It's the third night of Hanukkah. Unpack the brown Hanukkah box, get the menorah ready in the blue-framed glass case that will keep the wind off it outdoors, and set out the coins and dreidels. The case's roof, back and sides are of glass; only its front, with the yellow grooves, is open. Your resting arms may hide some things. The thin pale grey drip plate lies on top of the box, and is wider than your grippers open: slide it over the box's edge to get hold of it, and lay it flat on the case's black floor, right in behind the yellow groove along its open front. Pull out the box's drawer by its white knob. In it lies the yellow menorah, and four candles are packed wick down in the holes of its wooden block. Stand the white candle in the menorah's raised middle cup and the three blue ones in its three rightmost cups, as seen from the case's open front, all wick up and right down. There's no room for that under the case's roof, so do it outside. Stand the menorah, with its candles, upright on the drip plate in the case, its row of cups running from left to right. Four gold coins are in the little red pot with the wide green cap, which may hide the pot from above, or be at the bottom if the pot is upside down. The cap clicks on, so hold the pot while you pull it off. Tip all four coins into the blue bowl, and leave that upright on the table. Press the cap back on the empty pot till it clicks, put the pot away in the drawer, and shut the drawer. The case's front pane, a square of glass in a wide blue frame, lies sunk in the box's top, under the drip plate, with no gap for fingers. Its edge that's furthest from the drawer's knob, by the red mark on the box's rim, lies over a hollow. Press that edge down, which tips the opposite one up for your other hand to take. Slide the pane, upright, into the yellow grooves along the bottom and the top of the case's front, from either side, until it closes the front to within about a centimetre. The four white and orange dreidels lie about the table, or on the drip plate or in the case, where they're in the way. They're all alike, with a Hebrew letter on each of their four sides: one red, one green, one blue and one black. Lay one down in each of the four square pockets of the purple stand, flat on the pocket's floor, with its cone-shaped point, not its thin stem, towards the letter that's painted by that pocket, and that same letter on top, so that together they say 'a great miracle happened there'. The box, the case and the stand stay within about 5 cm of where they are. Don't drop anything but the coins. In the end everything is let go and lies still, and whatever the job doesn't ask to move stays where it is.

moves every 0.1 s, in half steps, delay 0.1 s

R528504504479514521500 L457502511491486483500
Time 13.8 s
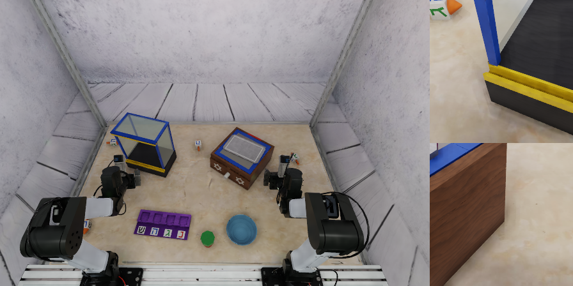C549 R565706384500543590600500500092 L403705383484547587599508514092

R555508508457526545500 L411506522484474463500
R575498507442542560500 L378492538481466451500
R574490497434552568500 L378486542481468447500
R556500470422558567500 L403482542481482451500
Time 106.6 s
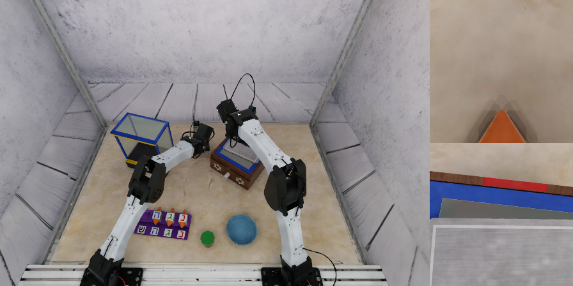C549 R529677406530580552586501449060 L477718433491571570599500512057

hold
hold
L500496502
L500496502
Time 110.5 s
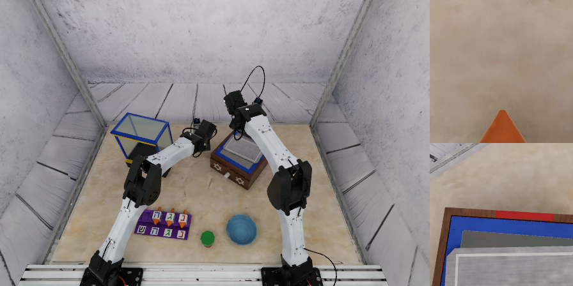C549 R532668411525577559584513447060 L481702420488572568599503514029

R499496510 L519400364506480496500
R499496510 L511438359504478496500
R499498508 L503498364502476498500
R499498508 L504532375502478498500
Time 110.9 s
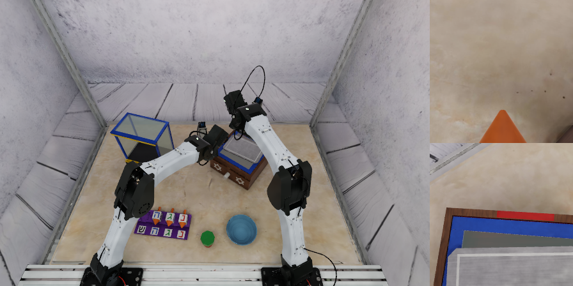C549 R532668411525577559584513447060 L486694398485572567598503519029

R499498508 L504560402506478496500
R499498508 L503570424509480491500
R499498508 L503552458513482487500
R499500508 L507536484515486487500
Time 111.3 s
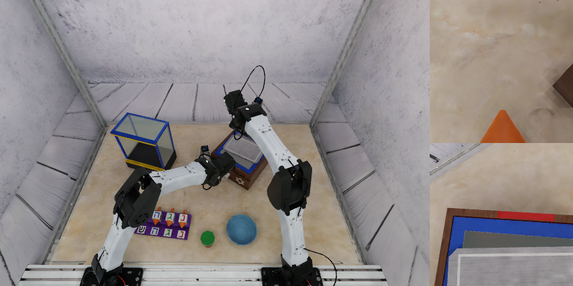C549 R532667411525576560584514447060 L486711382478574563597508524029

R500504506 L508522505515488487500
R500510506 L505528508513492491500
R502512506 L502534504508494495500
R502512504 L498534500504496498500
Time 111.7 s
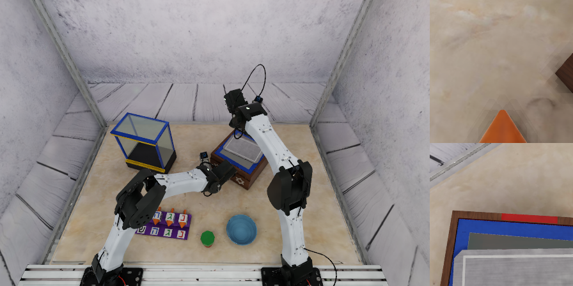C549 R532666412524576560584515448060 L487716382480572566596502527029

R502512504 L500518500504496498500
R500512504 L500506498504496498500
R502512504
R502512506 L498500496
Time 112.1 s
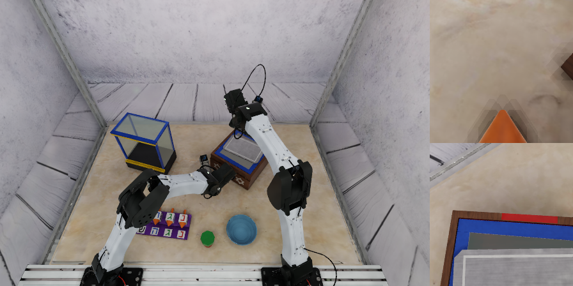C549 R532666412524576560584515448060 L488718383481572567596500527029

R502512504 L496500496
R502512504 L496500496
R502512504 L494502496
R502512506 L496502494
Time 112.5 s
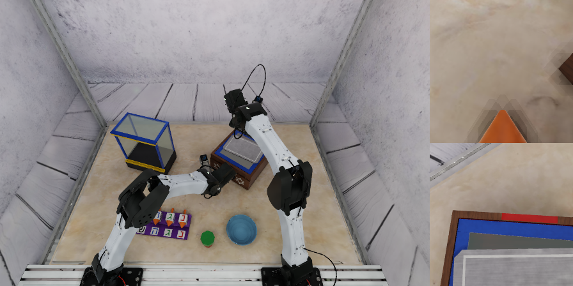C549 R532666412524576560584515448060 L488718383481572567596500528029

R502512504 L494502494
R502512504 L494502496
R500512504 L496502496
R502512504 L496500496
R502512504 L496500496
R502512506 L496500496
R502512504 L496500496
R502512504 L496500496
R502512504 L496500496
R502512504 L496502496
R502512504 L496502496
R502512504 L496502496
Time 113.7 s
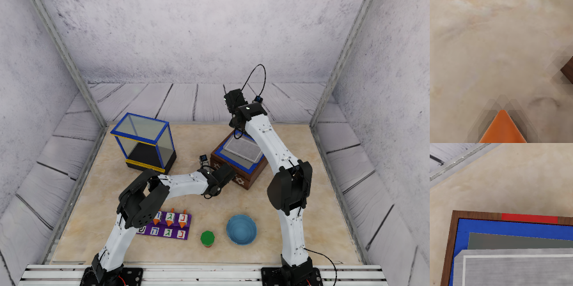C549 R532666412524576560584515448060 L488718383480571568596499529030

R502512506 L496502496
R502512504 L498502496
R502512504 L498502496
R502512504
R502512504
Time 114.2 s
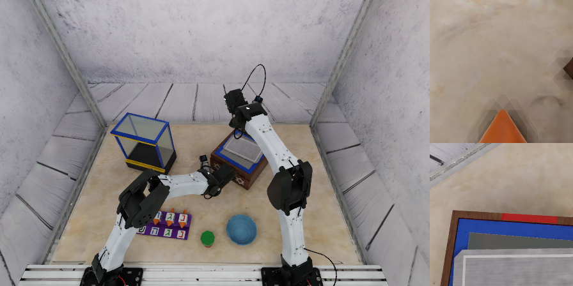C549 R532666412524576560584515448060 L488718382479571567596500529030

R502512504
R500512504 L500502500500500502528
R500512504 L500502500500500502528
R500512504 L500502500500500500518
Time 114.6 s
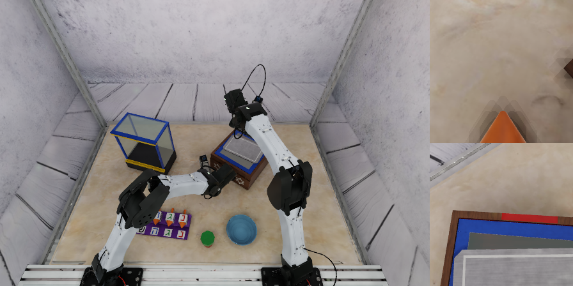C549 R532666412524576560584515448060 L487718382479571567596501529057

R500512504
R498512504
R498512504
R498510504 L502494496
R498512504 L503486492
R498512504 L507462480
R500510504 L510438469
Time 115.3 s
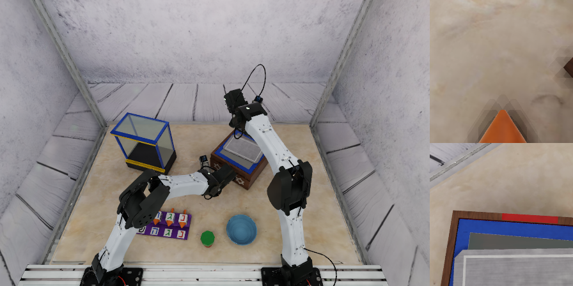C549 R531666412524576561584515448060 L488718381479571567596501529057

R500510504 L508414467504512496535
R498510504 L506388474509524491535
R498510504 L493390490519554485519
R498512504 L488410505525582480500
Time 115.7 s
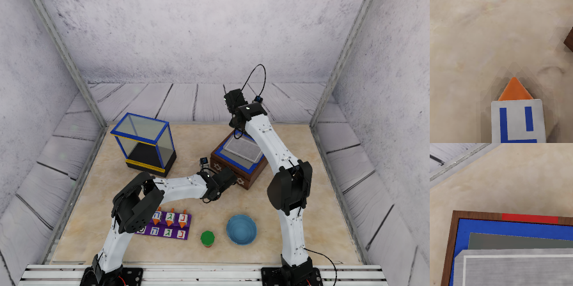C549 R531666412524576561584515448060 L486710375484570569598503520091

R500512504 L493444512529604480500
R498510504 L508454532534616474500
R498512504 L528454536540626469500
R498512504 L542450531546634467500
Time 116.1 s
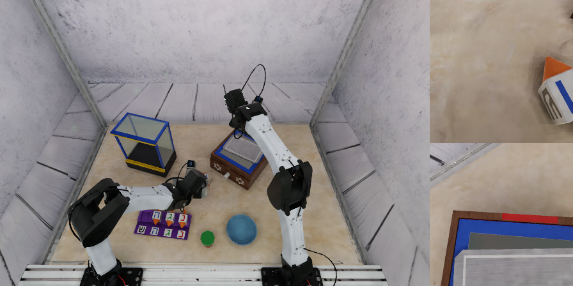C549 R531666412524576561584515448060 L473714373517570569597498478091

R500510504 L546442523550638465500
R500510504 L545440513554642464500
R498510504 L538448502556644466500
R498510504 L529464484552646471500
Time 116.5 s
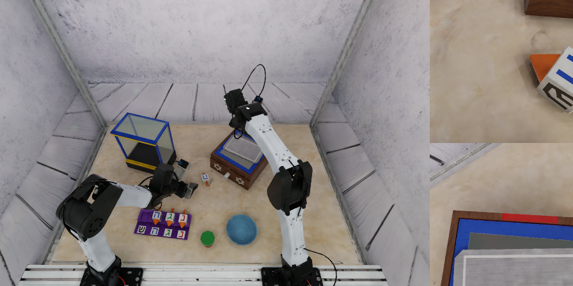C549 R531666412524576561584515448060 L470716378560558555571492431091

R498510504 L535456478544614473500
R498510504 L541440477538580475500
R498510504 L538446469527550480500
R500510502 L531458476519534485500
